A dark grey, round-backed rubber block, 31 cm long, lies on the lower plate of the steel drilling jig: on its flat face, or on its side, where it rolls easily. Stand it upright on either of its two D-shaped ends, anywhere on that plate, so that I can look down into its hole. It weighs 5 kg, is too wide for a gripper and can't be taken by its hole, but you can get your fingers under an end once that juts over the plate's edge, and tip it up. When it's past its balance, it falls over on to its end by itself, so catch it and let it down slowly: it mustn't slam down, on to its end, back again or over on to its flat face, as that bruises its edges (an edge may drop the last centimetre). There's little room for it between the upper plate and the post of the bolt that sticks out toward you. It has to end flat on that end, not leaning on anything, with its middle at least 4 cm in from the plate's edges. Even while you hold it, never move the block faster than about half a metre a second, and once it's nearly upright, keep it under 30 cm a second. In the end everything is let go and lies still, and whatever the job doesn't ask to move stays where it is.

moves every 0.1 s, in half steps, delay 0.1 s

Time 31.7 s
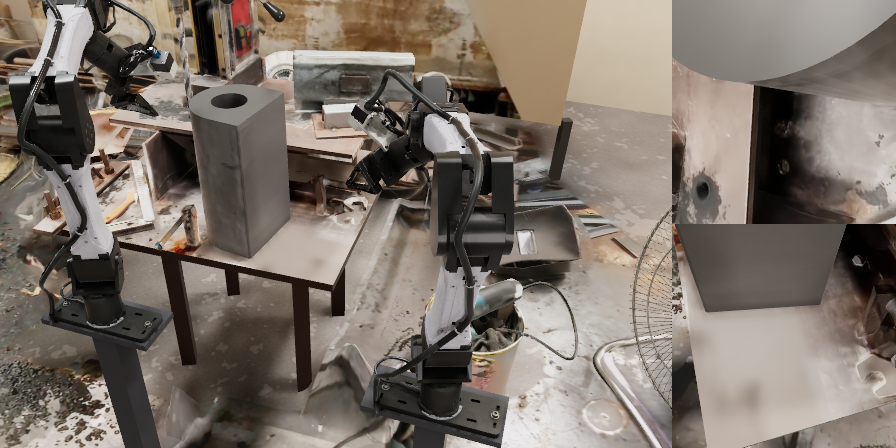C535 R514653508439561550559493581082 L417633553555576536480553418081

R512498489 L488478481501490498500
R506498494 L493480483501492498500
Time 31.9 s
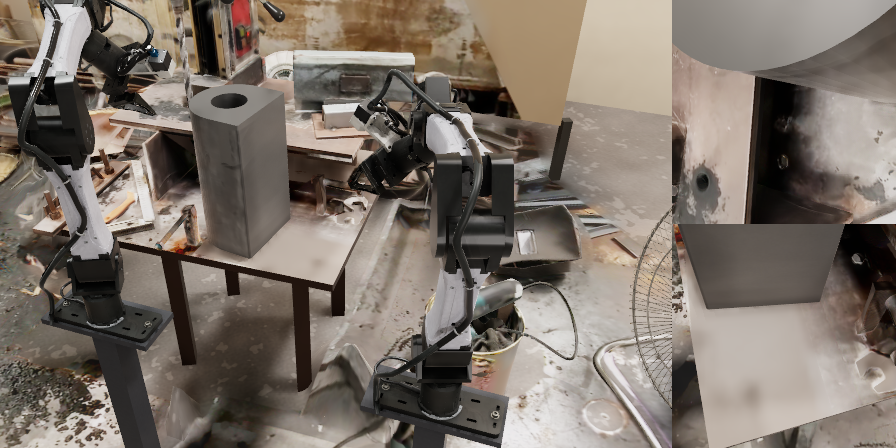C535 R515653507439561550559492581082 L416633553554576536482553417081

L497482484501494498500
L501486485
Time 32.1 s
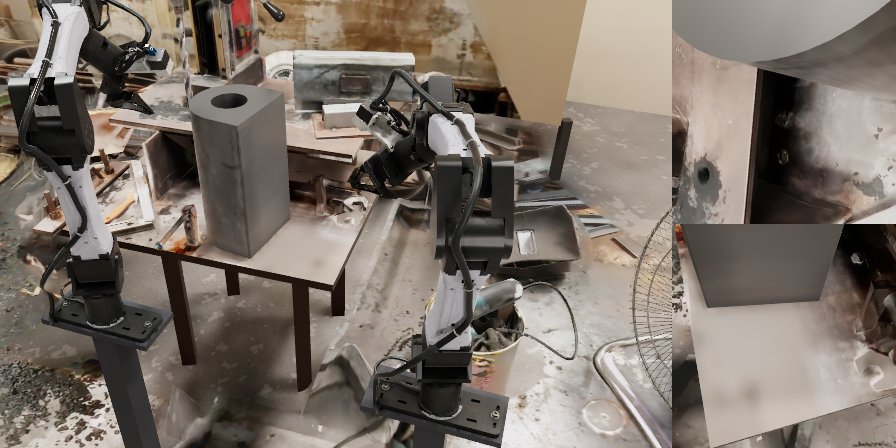C535 R516653507439561550558492581082 L416632553554576537483553417081

L501486485
L503486486
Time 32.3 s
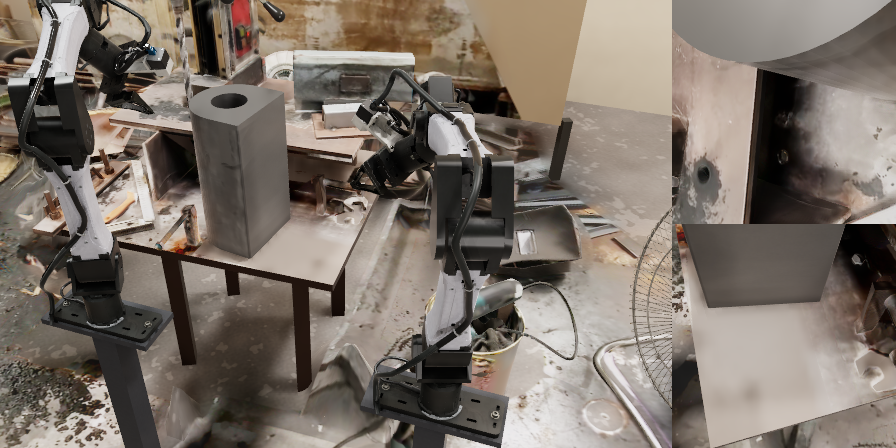C535 R516653507438561550558492581082 L416632553554576537483553417081

L503486486
L501488490
